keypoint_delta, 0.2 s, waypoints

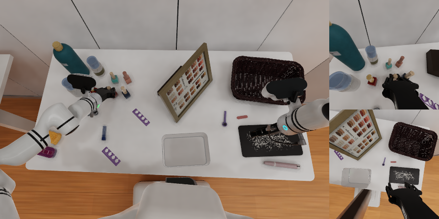R 305 649 125, -1 100 4, 99 0 16, 62. L -265 781 347, 12 77 63, 98 -1 -18, 21. Camera 850, -3 95 31, 100 3 0

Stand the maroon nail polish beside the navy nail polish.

L500499501521502496476501504
